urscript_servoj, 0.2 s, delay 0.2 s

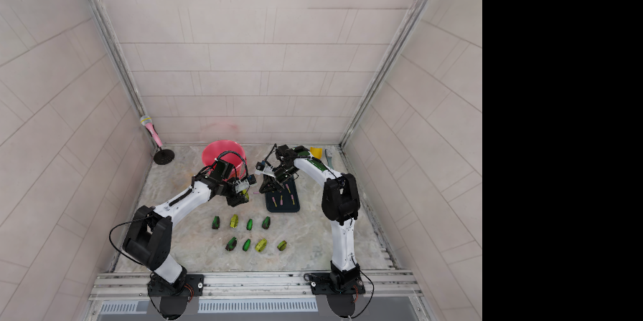R joints 21 124 106 -75 -52 -63, 337 -36 136, -31 72 -62, -91 -4 41, 5. L joints -29 91 65 -30 25 40, 314 45 142, 23 -62 -75, 96 25 9, 60. Camera -127 66 892, 65 -1 -76, -1 -100 0
servoj([0.3584, 2.1699, 1.8435, -1.3003, -0.9090, -1.1027]) # right
rq_move(240) # right
servoj([-0.5042, 1.5912, 1.1427, -0.5250, 0.4407, 0.6938]) # left
rq_move(89) # left

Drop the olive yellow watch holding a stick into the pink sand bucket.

servoj([0.3587, 2.1534, 1.8540, -1.2964, -0.9377, -1.1103]) # right
rq_move(255) # right
servoj([-0.5066, 1.5968, 1.1471, -0.4770, 0.4178, 0.6846]) # left
rq_move(119) # left
